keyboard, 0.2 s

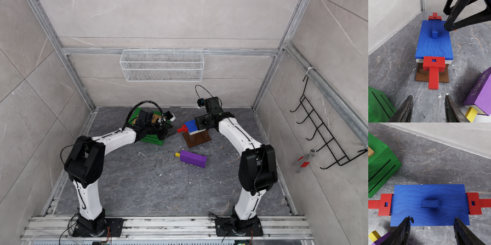R 102 699 602, -24 76 60, 92 0 38, 55. L -54 732 574, 78 50 37, 43 1 -90, 40. Camera 877, 1 76 65, 100 -1 0

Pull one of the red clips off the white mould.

R> x1 L> x1
